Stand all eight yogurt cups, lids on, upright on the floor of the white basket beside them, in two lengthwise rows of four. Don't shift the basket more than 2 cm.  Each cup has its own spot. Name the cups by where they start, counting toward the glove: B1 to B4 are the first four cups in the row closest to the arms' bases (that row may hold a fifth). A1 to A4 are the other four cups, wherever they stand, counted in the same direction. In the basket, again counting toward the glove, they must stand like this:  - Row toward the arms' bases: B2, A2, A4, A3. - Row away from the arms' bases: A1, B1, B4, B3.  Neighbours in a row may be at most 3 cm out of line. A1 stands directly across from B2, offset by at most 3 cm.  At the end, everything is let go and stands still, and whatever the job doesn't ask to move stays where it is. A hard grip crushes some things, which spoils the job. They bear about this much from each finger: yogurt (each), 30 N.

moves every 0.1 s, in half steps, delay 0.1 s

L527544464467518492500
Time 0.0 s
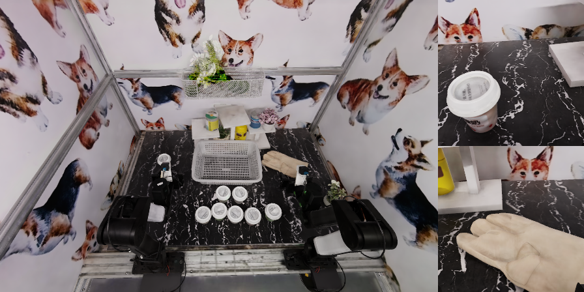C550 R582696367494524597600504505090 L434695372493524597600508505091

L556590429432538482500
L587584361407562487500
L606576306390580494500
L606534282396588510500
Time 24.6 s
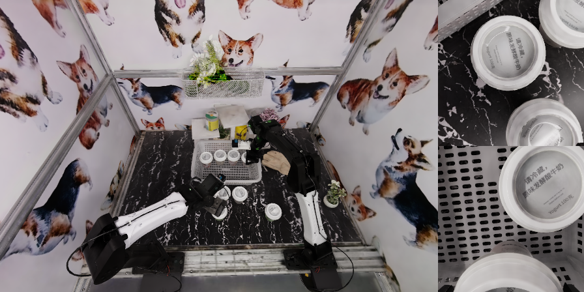C550 R531697391471596505512499599073 L489694331526589537582500443084

R499490498 L497496505507496499500
R499496496 L500498506
R499498496
hold
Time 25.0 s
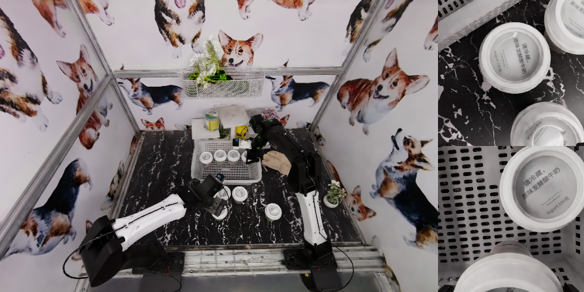C550 R531696391469595504511500599073 L489693332526588540583501444084

hold
hold
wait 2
R496514508506504508500 L514508514502502496500
R493530516510508515500 L529516531508502491500
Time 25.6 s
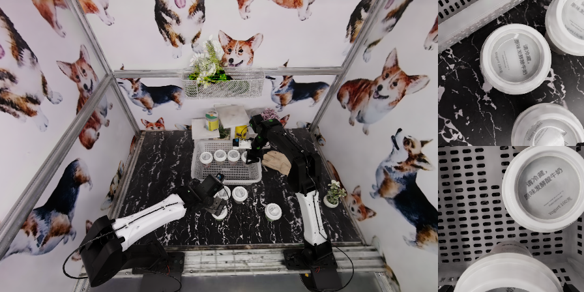C550 R531696390469595503511500599073 L489693332526587541583501445084

R499540508506508510500 L540534547508502491500
R502522509506506508500 L546550555506502492500
R503492516508506504500 L547548562503502495500
R507488515503504500500 L546540563503502495500
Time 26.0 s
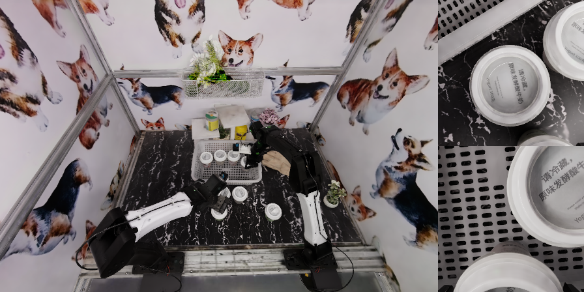C550 R530705389466594501512503599073 L495700338528586543583501445084

R505488530504504499500 L538530554503504495500
R502490548506504500500 L537516550503504495500
R503504534 L524508535502502496500
R506516513 L514506520499502498500
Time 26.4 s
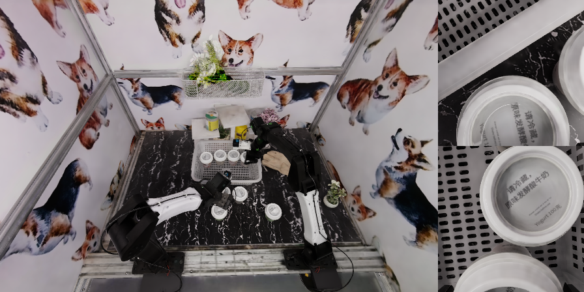C550 R530701396464593507514498599073 L498706344527586543583502445084

R507516496495502497500 L506504510
R503510497 L505502509
R503508500 L505500509
R503508500 L505502509
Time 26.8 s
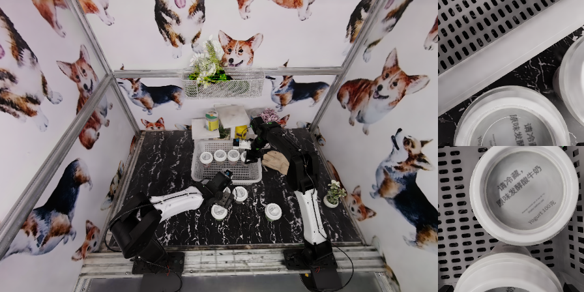C550 R530702395465593505514500599073 L498707345527586543583502445084

R503508500 L505502509499502498495
R503508500 L505502509500502500495
R506512498497504497514 L505498506500502500493
R510514494495504494513 L505498503502502499493
R517500486491512486509 L500480494506500495493
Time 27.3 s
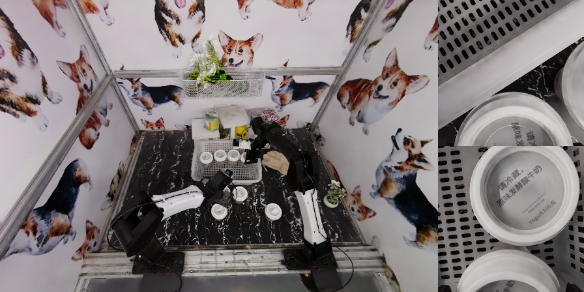C550 R530702395465593505514500599085 L499707346527586543583501444075

R526482481489518478500 L497466484512498492493
R523448475493522477500 L488444471512496495493
R521420472499526480500 L485422463510496497493
R522416424505526490500 L477402464504494502495
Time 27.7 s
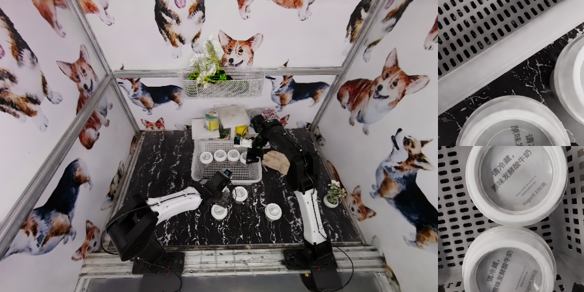C550 R534698395472596505523501597086 L498701343530584545582501443072

R527404383511524501500 L467394467498492507506
R545410339515526506500 L465372483493490511500
R552426341521530509500 L463362490489488512500
R561464336514536504500 L470370523488482510500
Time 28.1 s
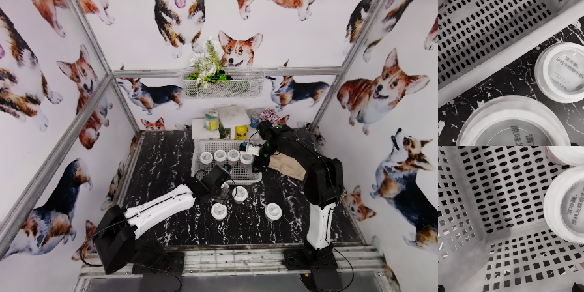C550 R541688368473596507535502594086 L498681341529585545583501444072

R567490331504538499500 L471390553488474510500
R568500333502538496500 L480452606490464506500
R566500334503538495500 L488500641493458504500
R556506358503534495500 L491548647499458498500
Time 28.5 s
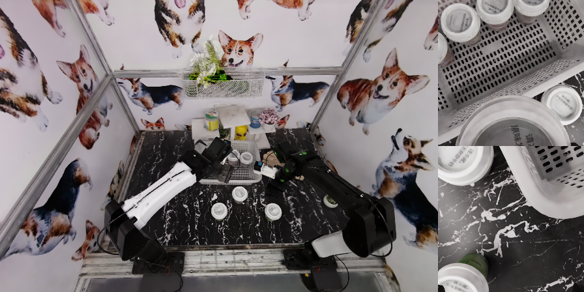C550 R552687338475596511550503586086 L497666359522585547591500458072

R547514379500528494500 L494566644506458495500
R532516423500520494500 L496588603510468494500
R522516452500512494500 L500598581515476493500
R513508478502508496500 L499592548512484495500
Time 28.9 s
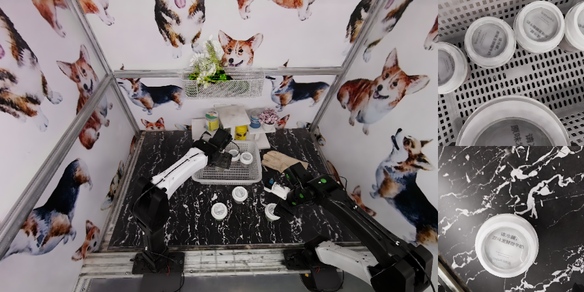C550 R557688322476596514558502581086 L496683376514587548596499473072

R509506489502504496500 L495584528507488499500
R509504495 L494552518506490500500
R507504496 L492528509504492502500
R507504496 L491508508506492500500
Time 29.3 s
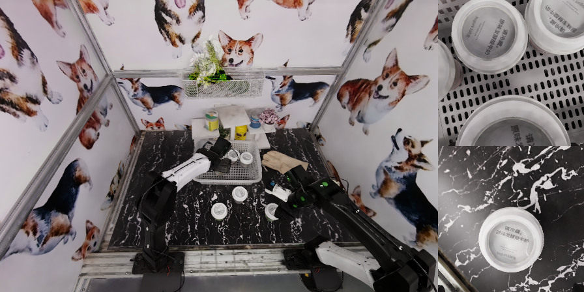C550 R558689321477596514559502581086 L495695377513587547597499475072

R507504496 L491504505504492502500
R505502496 L490506503504492502500
L490504503504494502500
L490504503503494503500
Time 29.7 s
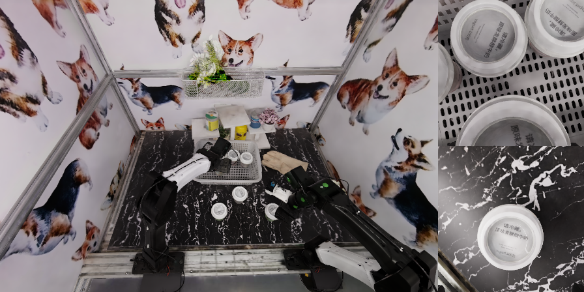C550 R558689321478596516559501580086 L496695378513587548597499475072

L488504502503494503500
L491502502503494503500
L493502501
L496498501
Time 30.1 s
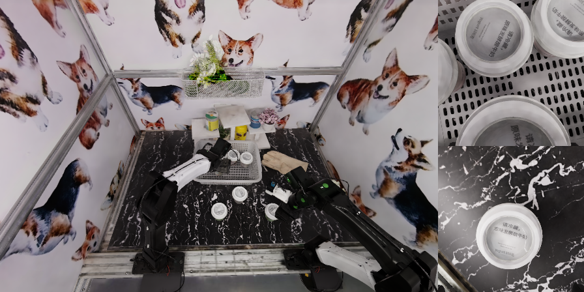C550 R559689321479596516560500580086 L494696378511587549597500477072

hold
hold
hold
hold
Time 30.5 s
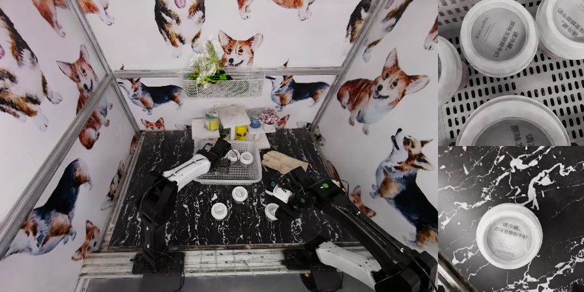C550 R558689321479596516560500580086 L494696378510587549598501478072

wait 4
R490516516505502503500 L504512505503500497500
R480534530510502505500 L509526511505500496500
R471564537511502507500 L506538508
R465580543511502507500 L505544506502500499500
R472576535508502504500 L504540502
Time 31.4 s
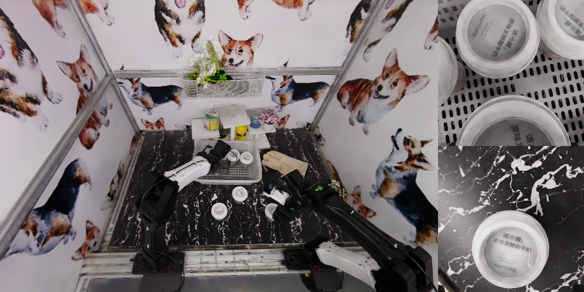C550 R557699321478596515559501580086 L494699378511586551598500478072

R478558529507502502500 L503534500497500503500
R484528524507502502500 L501522502
R490512516504502502500 L503516503
R495502512 L501512502
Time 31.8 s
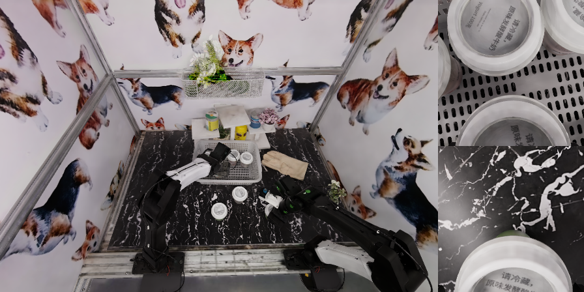C550 R555707323479597515560501580086 L494702378511586550598500478072

R498502510 L501512502
R498502507502500499495 L501514502
R498504507500500500495 L501514502
R498504507500500500493 L500514497497502503517
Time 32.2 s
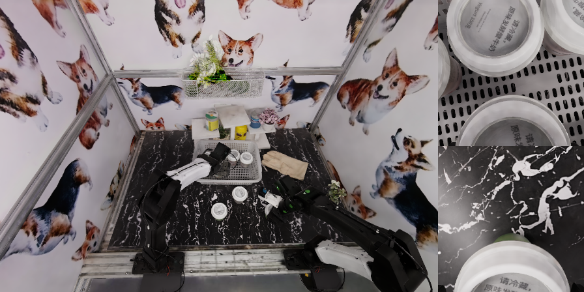C550 R554707323478596515560501580081 L494703378511586550598501478072

R498502507500500500493 L499512493496504501517
R498500507503500500493 L496494477491510505511
R500500506503500500493 L491484458482518507500
R500500503501500502493 L483452430475536511500
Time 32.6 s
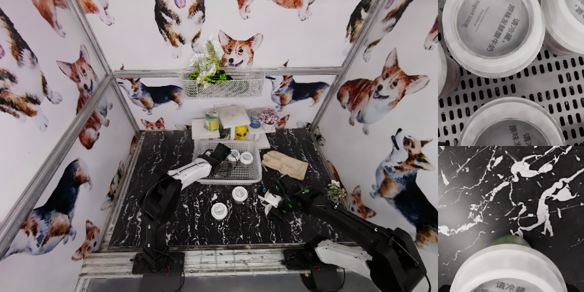C550 R554707324479597515560500580073 L494704377510587548597502477088

R500500503501500502493 L478414412471552509500
R498480501496496498495 L466388382471578509500
R497462497490490495506 L455390354468598509500
R483414514489482493500 L451432324463616518500
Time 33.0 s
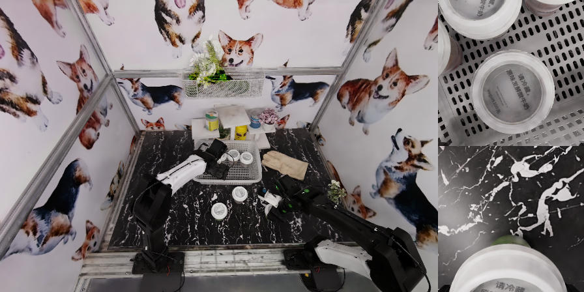C550 R554706323480597513559501581073 L489691366516592536587504451088

R471372530490474498500 L454472306459626526500
R453346556493468501500 L475500304462626535500
R448342562494464502500 L495510305464622538500
R438364581494462505500 L528508332475606532500
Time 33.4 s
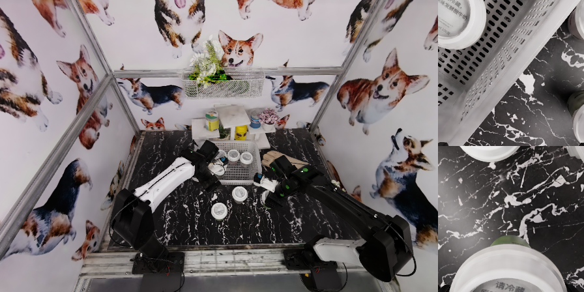C550 R546683336478597512549500587073 L485687343515598514545506411088

R431382595496460508500 L537508358482586525500
R420430622502458514500 L527508401487556516500
R413468642506460519500 L515508435489534512500
R412526637507460518500 L498506460489516509500
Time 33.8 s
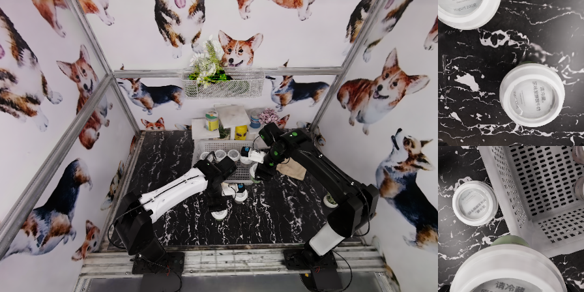C550 R533669359471595511532498595073 L494687328511599506510505401088

R408564630509460516500 L491506471491510508500
R416592589506464513500 L488506473490506506500
R424602565506468510500 L489506475490506506500
R442580533504474507500 L488506473490506506500
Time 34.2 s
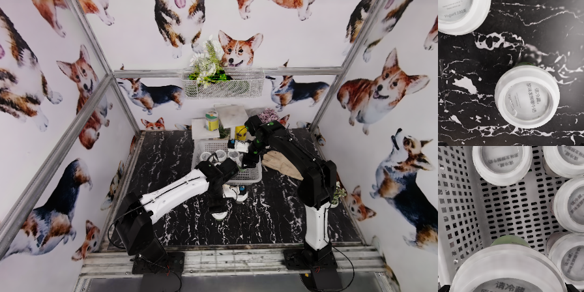C550 R522686377468594506517499598073 L494688328510599506509505401088

R450562516502480506500 L488506473490506506500
R463538500500484506500 L489506478490504506500
R474522491497490505500 L492504481491502505500
R484510490497492505500 L497504487494502502500
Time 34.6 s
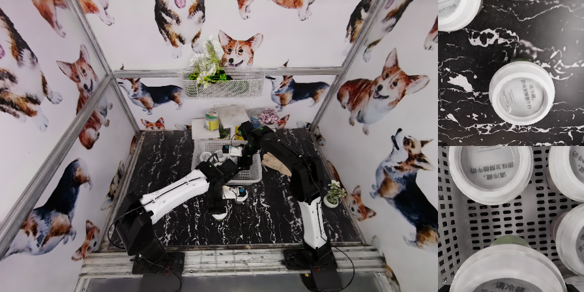C550 R518695379467594505511498599073 L493688326508600504507503400088

R487504490495494504500 L501502492
R487502490495494504500 L502502496
R487502490494496505500
R487500490494496505500
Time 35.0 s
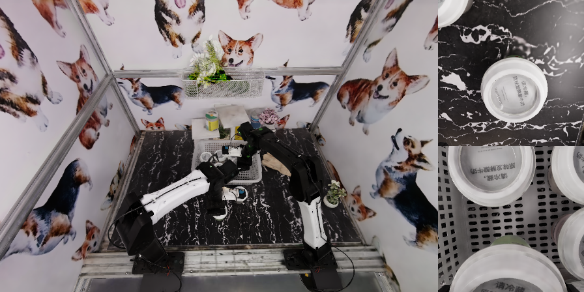C550 R517695379468594505510498599073 L493688324507600502506501400088

R487498490497496505500
R488496492497496505500
R492496494
R495496497
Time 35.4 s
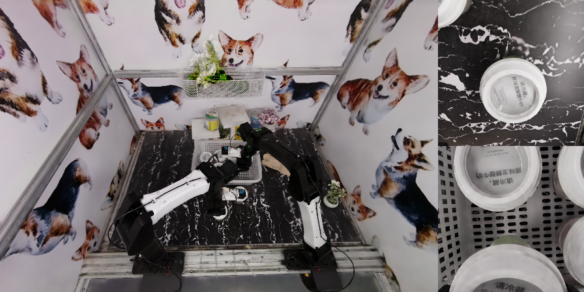C550 R516696378465594503509500600073 L493688324508600502506501400088

hold
hold
hold
hold
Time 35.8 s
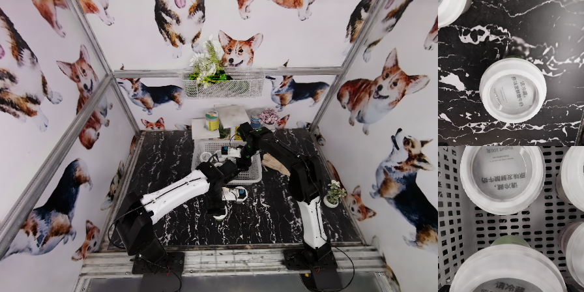C550 R516695378465594503508500600073 L493688324508600502506501400088

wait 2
R498520507503500500500 L509520508502500496500
R493538511507500502500 L521540516506498492500
R495550507504500502500 L524574513506500492500
R500556500500500500500 L527592514506500492500
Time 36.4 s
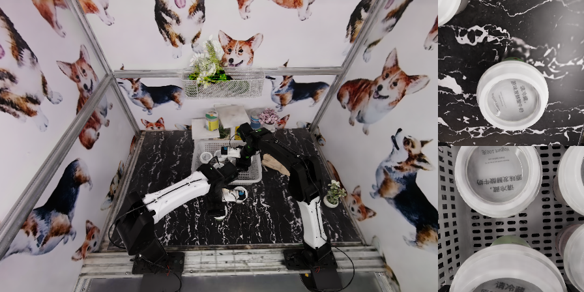C550 R515699378464593503508500600073 L493694324507600501506501400088

R497534500499502498500 L522582510503500495500
R494520500 L518564509503498495500
R490514498 L515530508503498495500
R486510499 L508510504
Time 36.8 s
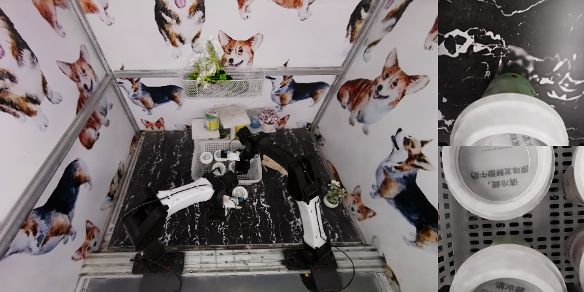C550 R515702378464593502508500600073 L493707324506600500505500400088

R492510499 L508498504
R496508501 L505498503
R500504506 L505496503502498499495
R500502506 L505496503502498499495
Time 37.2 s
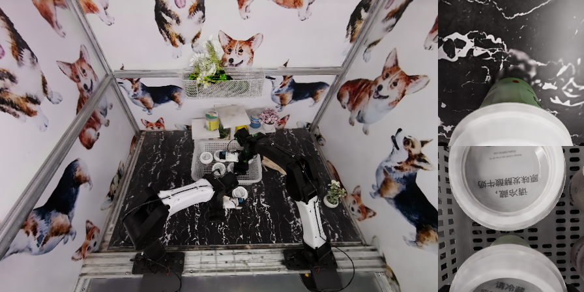C550 R513703377465594501507501600073 L493708324507600501505500400086

R500502506 L504496502502498499493
R500502506 L504496502502498499493
R501502504 L504496502502498499493
R503502503 L504496502502498499493
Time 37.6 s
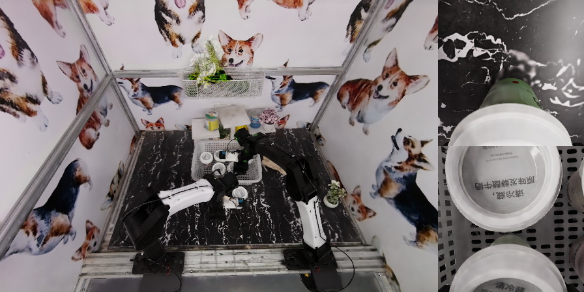C550 R513703378464593502508501600073 L494708324507600501505500400077

R503504500500500497514 L503496503502498499493
R506506498499500496508 L503496503502500499493
R516496494498506494500 L491474502496502498493
R525484489495510491500 L479450502493504498495
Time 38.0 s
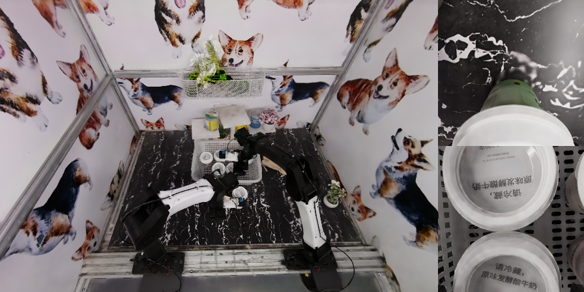C550 R513703378464593503509501600081 L494708324507600501506500400072

R535458486492520488500 L469398519491504489495
R544430484494530487500 L457354536492504481506
R554402478498552486508 L452324561495502470500
R564382470503572485508 L450318571499504464500
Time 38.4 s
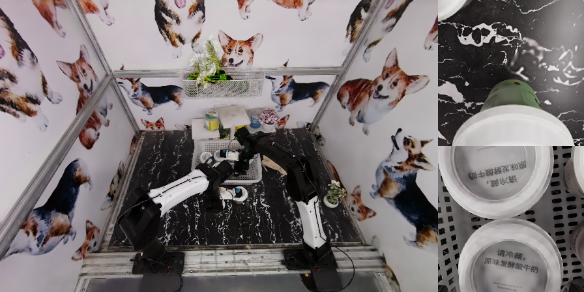C550 R516699377469595503521503598084 L490690332515599500509498400071

R572400442500598482500 L440352593500502469500
R572434415493616480500 L432384612499502474500
R562478390482624479500 L428454634498504491500
R551498386479630478500 L429504649498506501500
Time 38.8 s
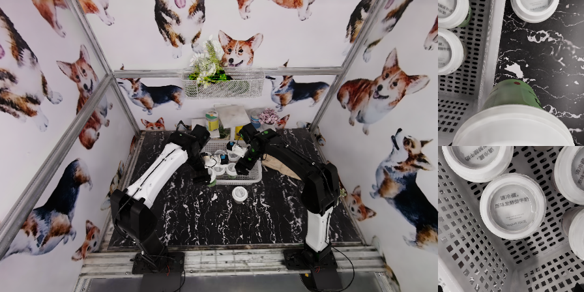C550 R524686366481597514564502577088 L479667355529595507515503401071

R529502395479626481500 L447556620500516513500
R514498399479622484500 L464582593506522519500
R494498419485602489500 L485596547507528520500
R486504434488584492500 L496600527508530519500
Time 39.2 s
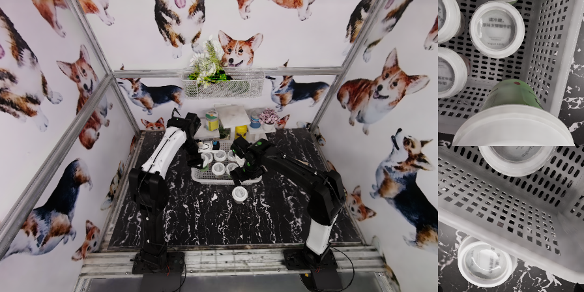C550 R521687350493599508594504533088 L472679372522597504510502401071

R489506457494556492500 L506596510506528513500
R493508477496534493500 L511586507502526509500
R505506493498518491500 L508558506501518504500
R510504499501510492500 L501536504500510503500
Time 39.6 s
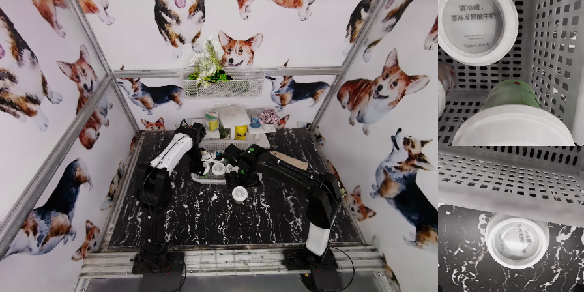C550 R517688344495600506599504512088 L474693371517599500498500400071

R514500501502506493500 L497518503501506502500
R516498500502502493500 L496510501
R516498500502500493500 L496508501
R516498500502500493500 L496506501
